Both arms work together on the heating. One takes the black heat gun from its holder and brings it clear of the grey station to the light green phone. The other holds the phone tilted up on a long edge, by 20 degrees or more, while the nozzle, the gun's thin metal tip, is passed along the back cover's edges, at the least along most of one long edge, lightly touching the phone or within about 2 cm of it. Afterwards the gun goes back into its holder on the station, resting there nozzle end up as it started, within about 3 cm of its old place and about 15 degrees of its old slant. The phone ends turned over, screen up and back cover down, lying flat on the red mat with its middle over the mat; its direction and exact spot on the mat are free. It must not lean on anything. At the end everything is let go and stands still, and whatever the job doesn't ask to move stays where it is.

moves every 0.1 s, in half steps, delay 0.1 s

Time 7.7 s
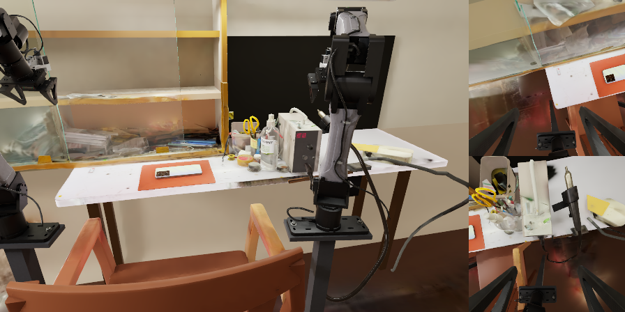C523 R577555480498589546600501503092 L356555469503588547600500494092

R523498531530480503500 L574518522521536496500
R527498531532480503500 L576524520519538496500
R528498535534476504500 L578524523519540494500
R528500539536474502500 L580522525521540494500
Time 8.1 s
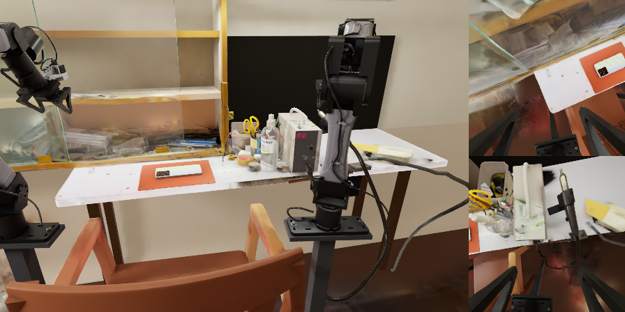C523 R583559482493585552600504507092 L367562471512586549598499478092

R524498537534474502500 L574518522521540494500
R526498541536474502500 L578518521521542492500
R529502543536474502500 L580518521521542492500
R528506541532476503500 L578516519521540492500
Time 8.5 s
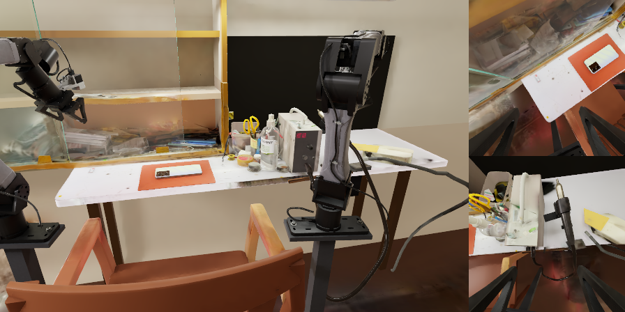C523 R589563486488578562599504514092 L377569473522584549592498461092

R529512543532476503500 L580518521521542492500
R531514546534474504500 L582520521521542490500
R530512541532476503500 L578518521519540492500
R529516543532476503500 L582524521517542492500
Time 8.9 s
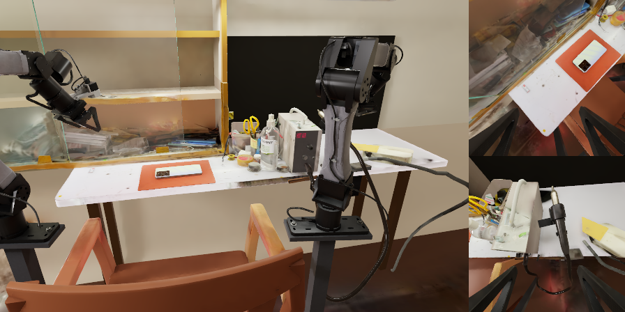C523 R596568490482571568598505521092 L388576475533581548584498445092

R527518545532476501500 L584528523517544492500
R524516541530476503500 L578528521515542492500
R524522541530478503500 L582528519515544492500
R522524541530480503500 L586528519517544490500
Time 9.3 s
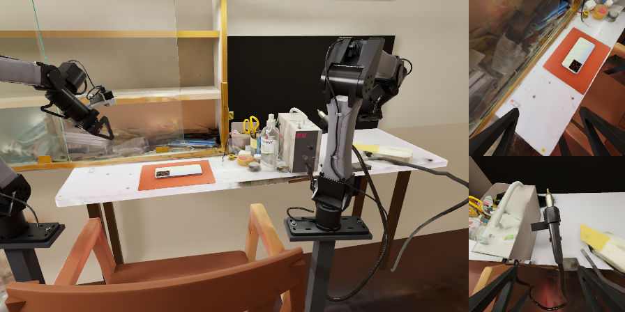C523 R601574495475564573596505528092 L398582477542579544573499431092

R516524536528482503500 L583528515515542490500
R512520534524484501500 L583532515515542490500
R509516529522486500500 L585530517515544490500
R505514527520488500500 L587532516515544490500
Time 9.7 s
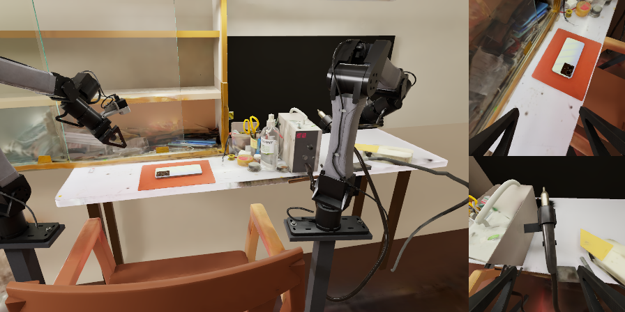C523 R604580500471558576594503533092 L409590480551577538559500419092

R502512520516490502500 L587536512515544490500
R500506516514490504500 L587538512515542490500
R498502514512492503500 L587540512513542489500
R497500510510492503500 L568526507511532489500
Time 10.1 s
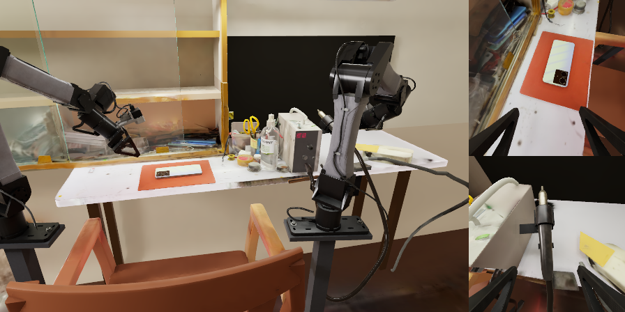C523 R605583502470556577594502535092 L420599482559575530544502410092

R495498508510494503500 L559520508511528489500
R493496505508494505500 L557512510513524487500
R494498503508494505500 L555518508511524489500
R492496503506494505500 L552520506509522491500
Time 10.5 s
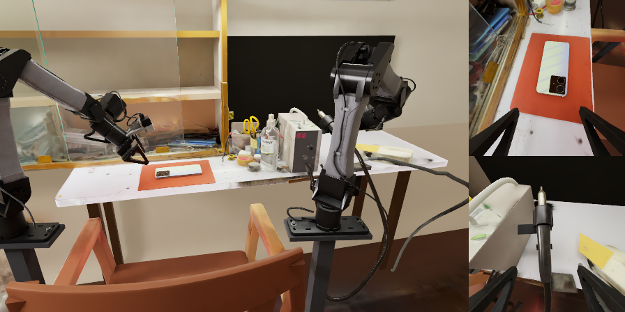C523 R606583502470555578594500535092 L427605483562574526535503407092

R492496503506494505500 L546512505509520491500
R494498501506494505500 L540504506509516491500
R496498502504496502500 L536500506507514491500
L534496506507514491500
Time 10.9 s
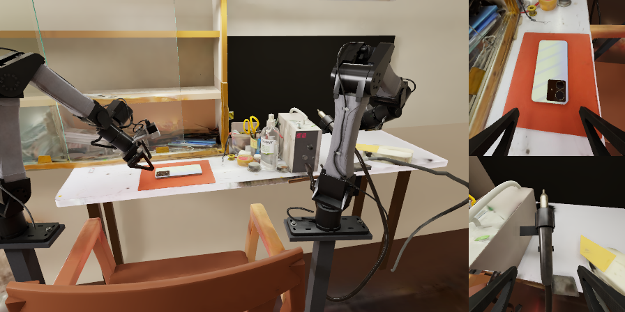C523 R605583503467552579593501537092 L430609483564573524531504405092

L532498503507514493500
L532498503507514493500
L534498504505512492500
L530496503505512492500
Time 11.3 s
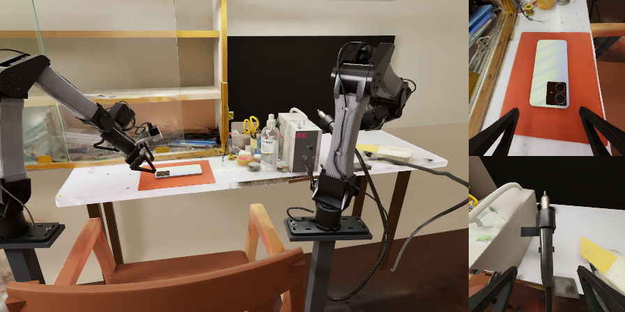C523 R604582503467552579592501538092 L431612483564573523529504405092

L528490505505510492500
L524484505505510490500
L524482505507510491500
L524482505505510490500
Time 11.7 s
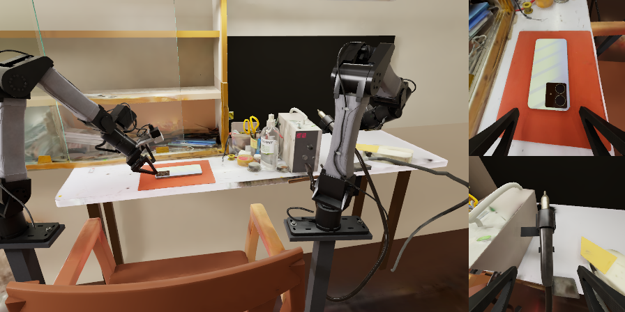C523 R604582503467552579592501538092 L432612484565573523529505404092

L522484502505510492500
L520486502503508494500
L514488502502506496500
L508494501
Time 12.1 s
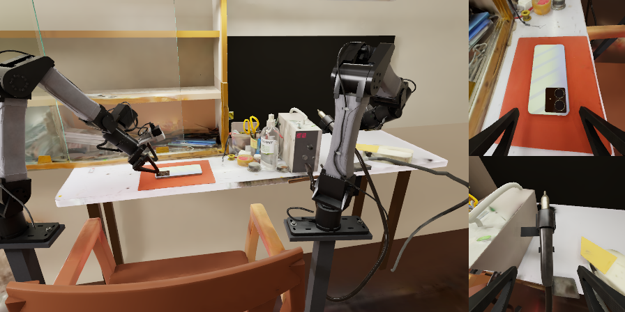C523 R604582503467552579592501538092 L435611484567571522525505403092

hold
hold
hold
hold
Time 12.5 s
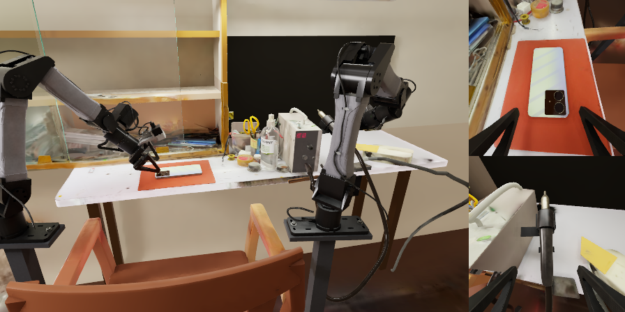C523 R604582503467552579592501538092 L435610484568570521525505403092

hold
R500510502500500500491 L505508507
R498518504500500500492 L511516513496500502500
R495532510500498500477 L513524513492500501500
R492538515500498500481 L509526509492500501500
R492538519500496500490 L504522500492500501500
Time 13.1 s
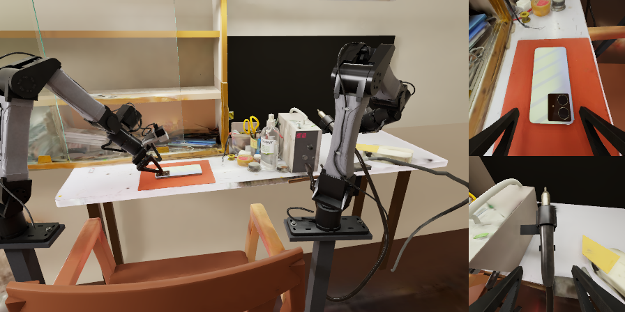C523 R604586503467552579592502538066 L437614486568571520524504403092

R494532519500498500485 L502518496492500501500
R492524521500498500485 L500514496494500501500
R490522519500498500492 L500512496494500501500
R490522517 L498512496494500501500
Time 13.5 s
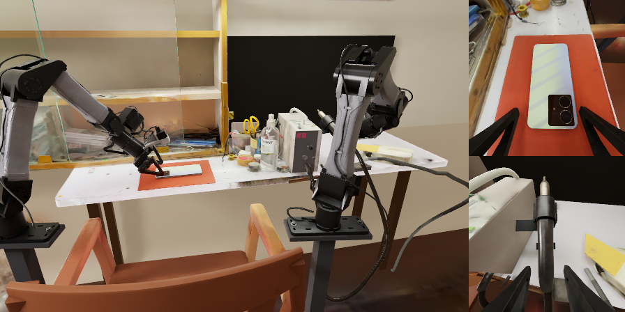C523 R604590504466552579592501539051 L437616486567572518524502403092

R490522515 L498512496494500503500
R491518513 L497510494
R493516513 L497512492494500503500
R493518513 L495518487494500503500
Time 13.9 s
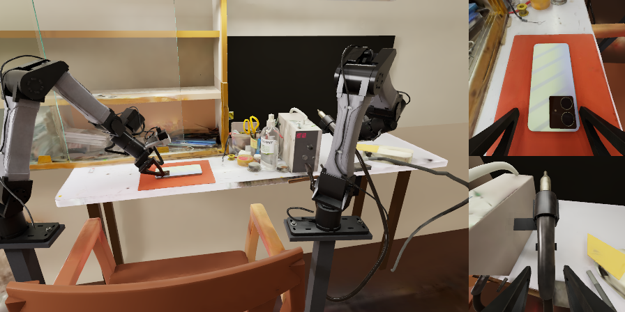C523 R604593505466551579592500540050 L438616487567572518524502403092

R493516511 L495518487494500503500
R491514509 L495514489494500503500
R493510509 L493512489494498503500
R493508509 L493510491494498503500
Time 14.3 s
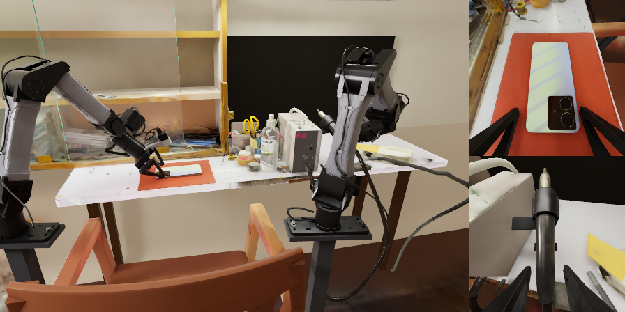C523 R604594506466551579592500539050 L438617487567572517523501403092

R491508507 L493510491494498503500
R491508507 L493512489494498503500
R493506505 L493510491494498503500
R498506504 L493510491494498503500
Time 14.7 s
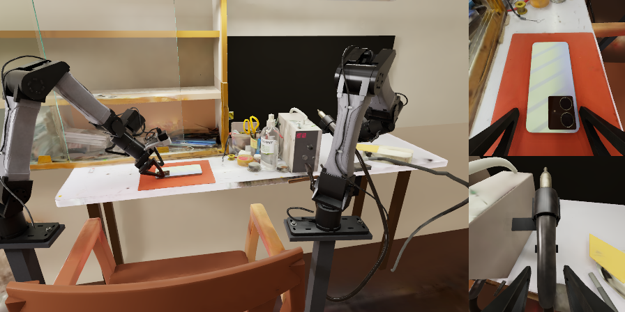C523 R603594506466552578592501540050 L438617487567572517523501403092

L493510491494498503500
L495510491
L497508494
L496506496
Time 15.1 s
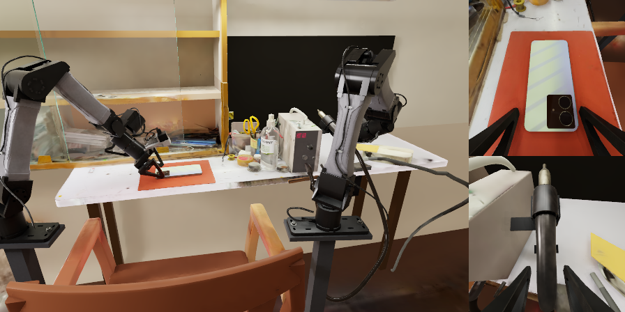C523 R603595507466552578592502539050 L438618486567573516523500403092

L496506496
L498504498
L498504498
L498504498
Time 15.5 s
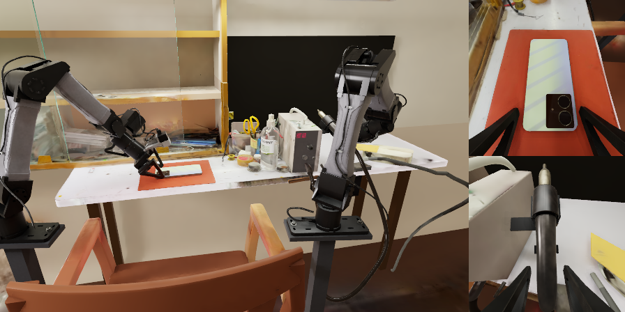C523 R603595507466552578592502539050 L438618486566573516524499403092

L498504498
L498504498
L498504500
hold
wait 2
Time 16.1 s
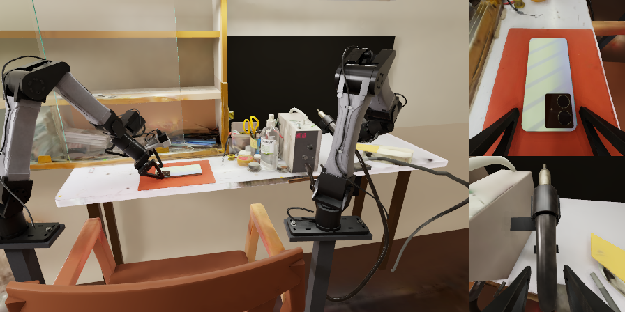C523 R603595507466552578592502539050 L437619485566574515524498403092

hold
L494504499
L490508497
L492506499
L496500504
L496500504
L496500504
L496500504
L496500504
L496500504
L496500504
L496500504
L496500502
L496500502
hold
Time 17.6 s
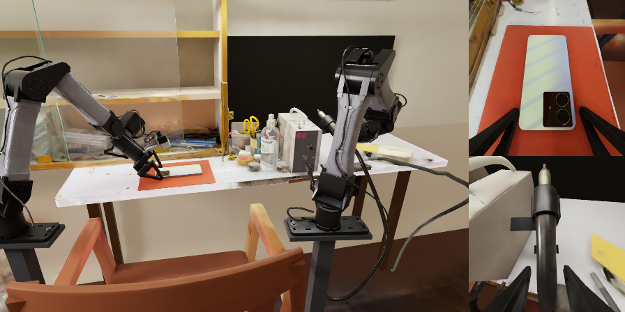C523 R603595507466552578592502539050 L437619485566574515524498403092

hold
R500498500500498500460 L498500502500500500460
R500498500500498500460 L498500502500500500460
R500498500500498500469 L498500500500500500460
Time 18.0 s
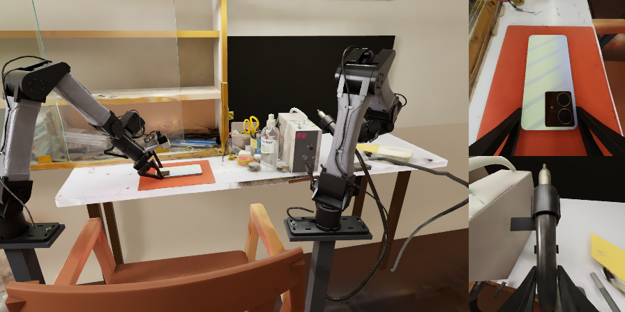C523 R603595507466552578592502539027 L437619485566574515524499403078

R500498500500498500474 L498500498500500500460
R500498500500498500474 L498500498500500500460
R500498500500498500474
hold
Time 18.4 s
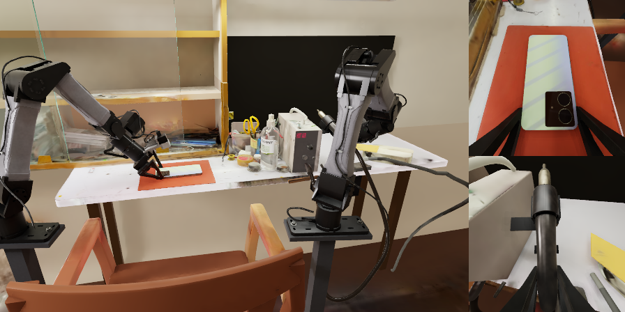C523 R603595507466552578592501539027 L437619485566574515524499403078

hold
hold
hold
hold
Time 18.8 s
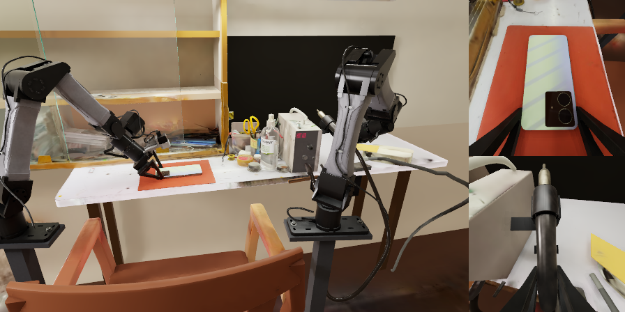C523 R603595507465552578592501540027 L437619485566574515524499403078

R501486494 L498494498
R503474492 L498486498
R506442483 L498468498504500502490
R509410475 L498450498510500503490
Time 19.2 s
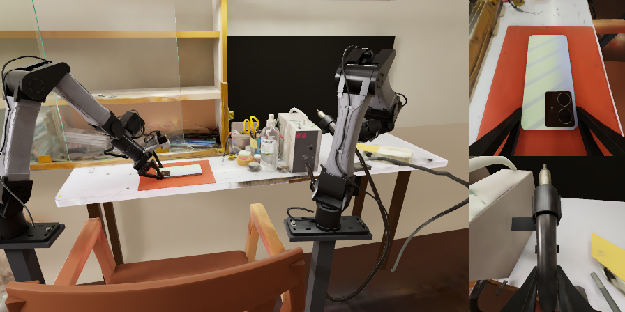C523 R602594506464554576592504540027 L437619485566574516524499403078

R505388468504498496490 L500442502516500504490
R500372464509498493490 L501438506522500502490
R488366460509496493490 L509434513528502499490
R486398466509496495490 L514436518526502497490
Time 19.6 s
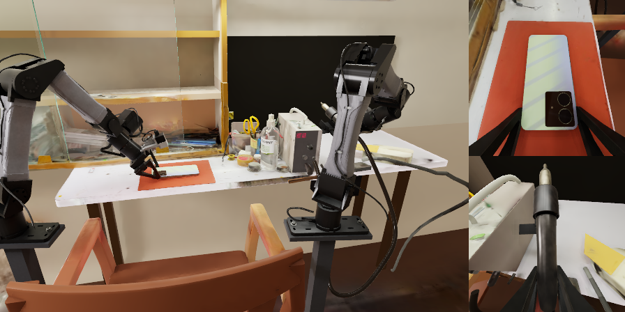C523 R604581503465556575592503540027 L434618482562577517526501403078

R472408465506494497490 L518434522531504495490
R458414461502492498490 L521434524535504496490
R450402460502492496490 L521430526541504494490
R434398463505490492490 L523430529543504495490
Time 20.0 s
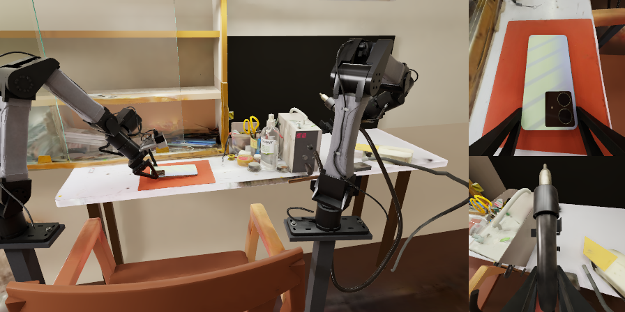C523 R601572499463557573590505542027 L433616481559578521526506404078

R420412461503488490490 L525430533545504493490
R405428464499486490490 L526428535547502493490
R433448473499492492490 L526430537541502490490
R436460475499494490490 L526428537541502490490
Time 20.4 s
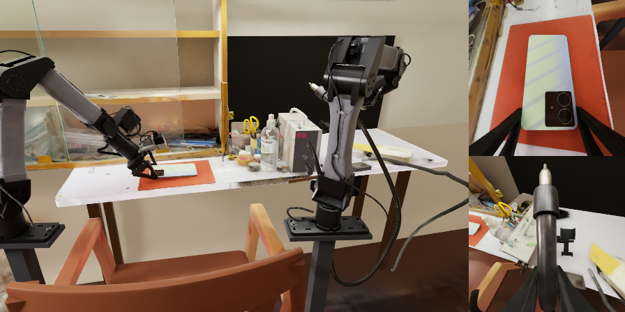C523 R589562495458559569587504550027 L433616481558577528525516404078

R432466475499494490490 L526428539543504491490
R414466475497492490490 L526426539545502493490
R430470474499496492490 L526426539543502491490
R434480475497500494490 L526426539543502491490
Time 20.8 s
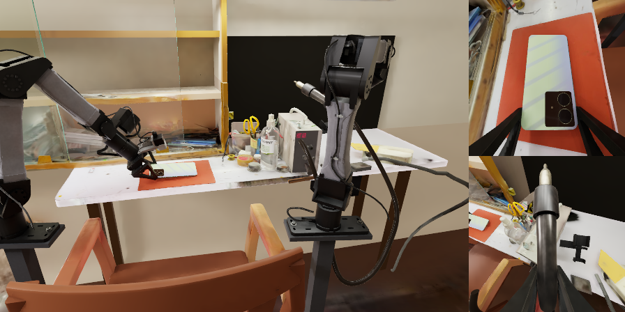C523 R577558493456562565583500556027 L433615481557576533523523406078

R432490475494500495490 L526426541545502491490
R416496475492498495490 L526426541547500491490
R436492479494500495490 L526426541543500491490
R440490479494502495490 L526426541543500491490
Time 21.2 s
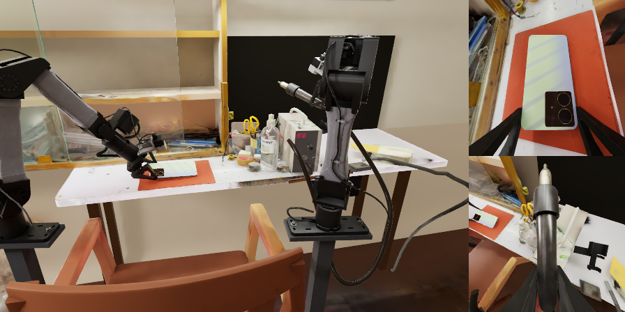C523 R564558490453565559578500562027 L433615481556573538522531408078

R440492479495502493490 L526424541543500491490
R424490478495500493490 L526424541545500491490
R442488480499502494490 L526424541541500490490
R448490480499504494490 L526426541539498490490
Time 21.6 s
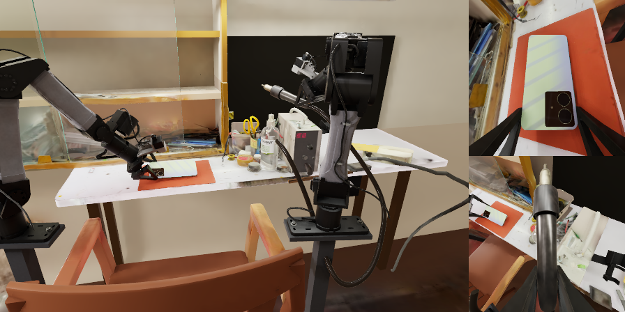C523 R552558488451569553574501567027 L433614481556571542521538410078

R446496482497504492490 L524426541537498490490
R428498482495500489490 L524426539537498490490
R449494486499504492490 L524426539533498490490
R455496489499506490490 L524426539531498489490
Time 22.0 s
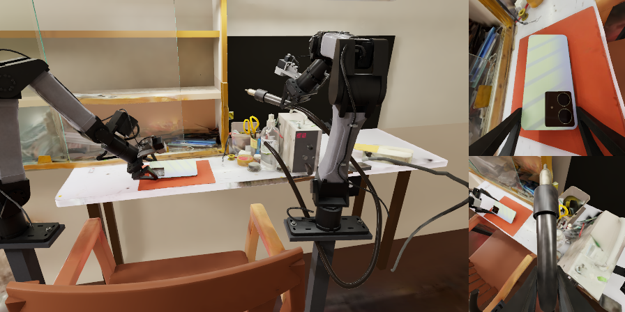C523 R539560485450575544569502573027 L433614481556570545520541411078

R452498493499506488490 L522428539530498487490
R437502491500502486490 L522428539530498487490
R454498499501504490490 L522430537528498487490
R461506508499506488490 L523436533524498486490
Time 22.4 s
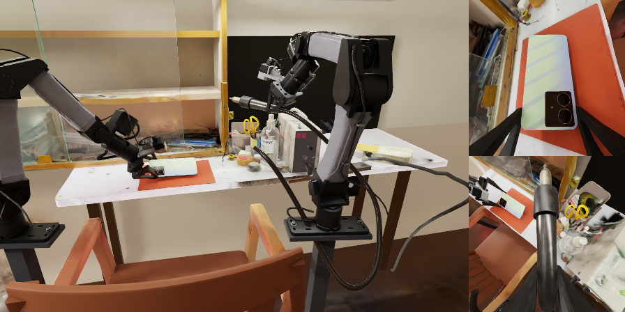C523 R528563480452580537564502577027 L433612483554568550520547414078

R457512509500504484490 L524446523518502486490
R441518506498498482490 L520462516511502489490
R459510508502502486490 L515474512507502493490
R467516510500504486490 L511482509503502494490
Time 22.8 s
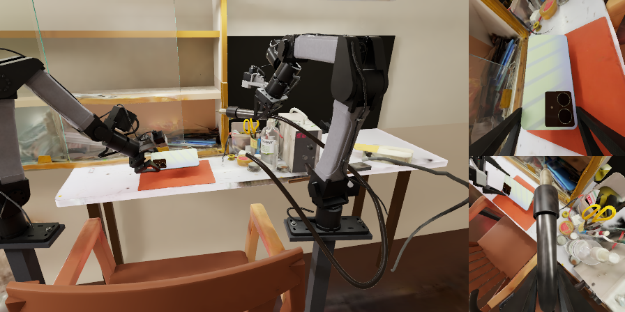C523 R519569479457586527558503581027 L435607485557562554523552417078

R467520510500502482490 L510488505
R457528507498498482490 L506494501
R467520508502500486490
R481516510504504486490 L500504496
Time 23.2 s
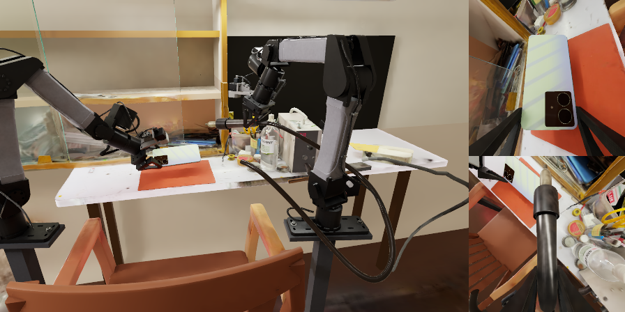C523 R512576477464592519553503585027 L436605486557560555523553418078

R487508513505504489490 L500504496
R485508512505504489490 L500504496
R487508513505504490490 L500504498
R491506513505504490490 L498504498
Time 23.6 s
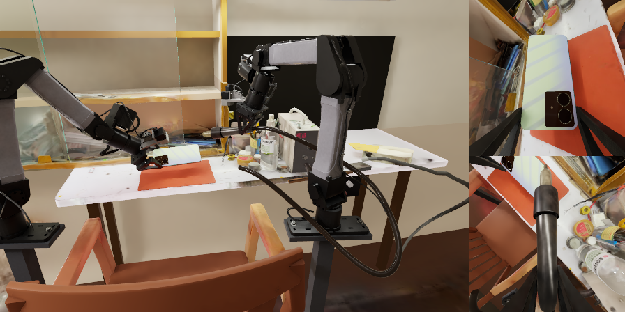C523 R509580476469594515550503586027 L436605486558560554523552418078

R493500513507506493490 L498504500
R494498515507506495490 L498504500
R495498513507506495490 L498504500
R495498513507506495490
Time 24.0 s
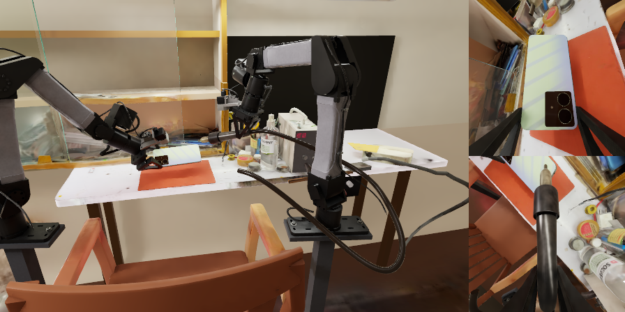C523 R507582476472595512549503587027 L436605486559560554523552418078

R495498511507506495490 L498504500
R499494512509506495490
R502490514508508497490
R502486516510508497490
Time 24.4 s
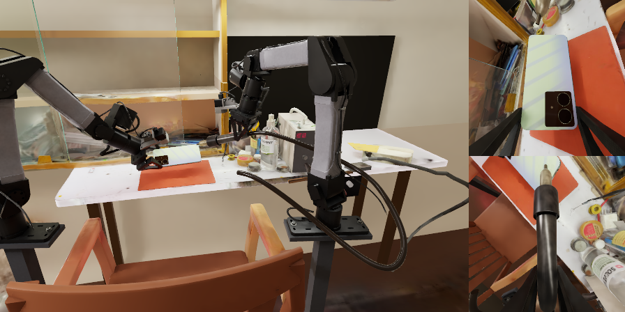C523 R506584476474596510548504588027 L436605486559560554523552418078

R502486516510508499490
R502488516510508499490
R504488515510508499490
R502488514508508499490
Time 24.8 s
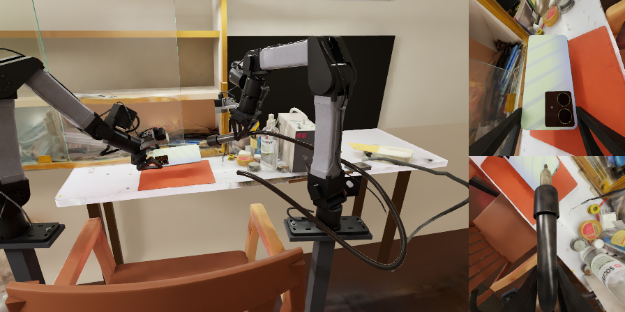C523 R506584476475596512549502587027 L436605486559560554523552418078

R501488512508506501490
R497488510508502503490
R497492506
R496492504
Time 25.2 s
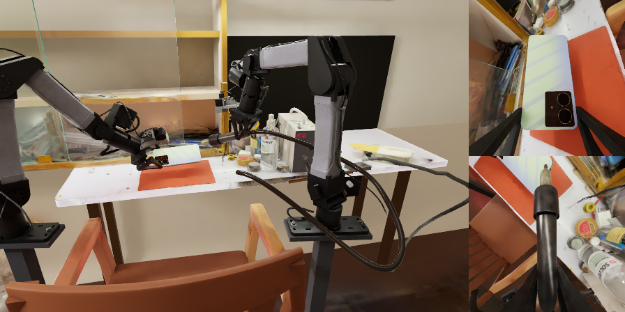C523 R507583477476596514551500586027 L437605486559560554523552418078

R496492504
R498492502
R500494500
R500494498
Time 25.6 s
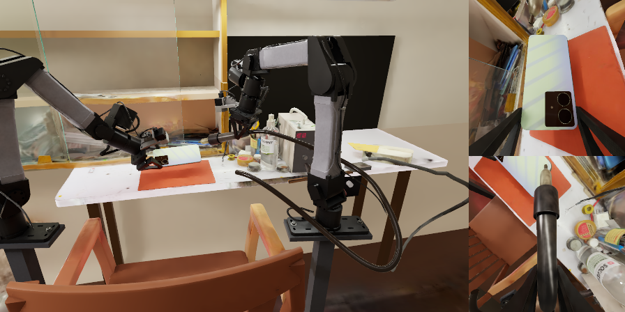C523 R506583478475596515551499586027 L436605486558560554523552418078

R500496498
hold
R502504498
R502504498
